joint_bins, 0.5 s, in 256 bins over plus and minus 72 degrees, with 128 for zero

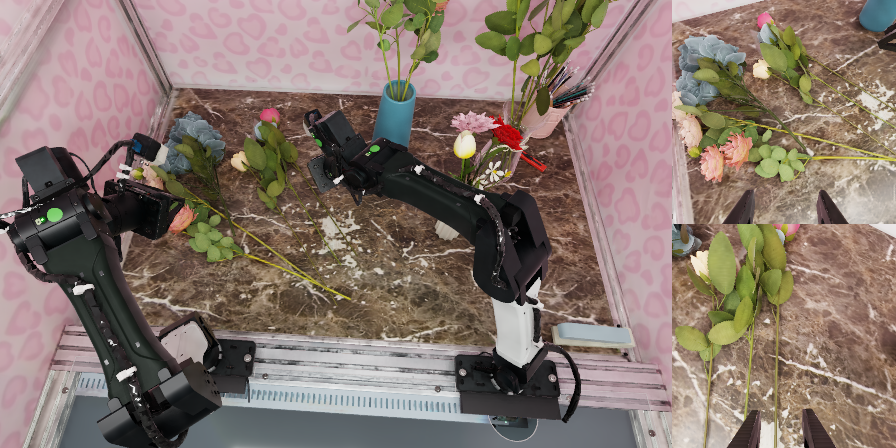R joints 49 118 101 -34 10 9, 378 86 157, 53 36 -77, 57 -82 1, 27. L joints 36 55 71 -78 35 47, 209 334 281, 66 -23 -71, -34 -94 -1, 40. Camera -122 28 871, 46 3 -89, 6 -100 0

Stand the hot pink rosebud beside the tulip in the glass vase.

127 148 144 130 127 128 72 128 128 128 128 128 128 112
